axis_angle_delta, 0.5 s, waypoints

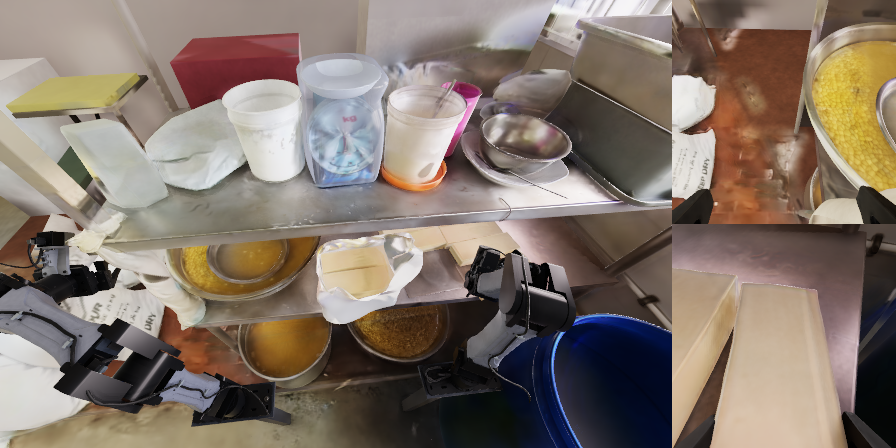R 276 -561 42, 27 -83 -49, -95 -32 1, 76. L 274 583 307, 84 -1 -54, 1 -100 2, 92. Camera -101 26 827, 65 -4 -76, -9 -100 -2

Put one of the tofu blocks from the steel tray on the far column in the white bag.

right position: -0.2 0.4 4.1; rotation: -0.97 0.16 0.19 1.8; gripper: 7.4
left position: 0.0 0.0 0.0
